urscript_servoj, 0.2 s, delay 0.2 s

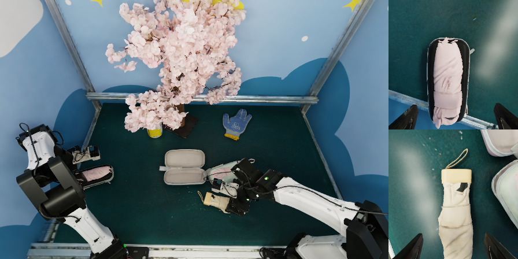R joints 46 77 46 -39 -12 -29, 185 -92 72, 9 36 -93, 96 -29 -2, 76. L joints 40 108 90 -76 14 110, 285 482 107, 10 -26 -96, -93 -36 0, 91. Camera -113 63 885, 62 -2 -79, 0 -100 2
servoj([0.8048, 1.3434, 0.7994, -0.6849, -0.2121, -0.5148]) # right
rq_move(41) # right
servoj([0.6973, 1.8848, 1.5656, -1.3241, 0.2505, 1.9135]) # left
rq_move(0) # left

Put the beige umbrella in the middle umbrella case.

servoj([0.8188, 1.4216, 0.7113, -0.4841, -0.1968, -0.4783]) # right
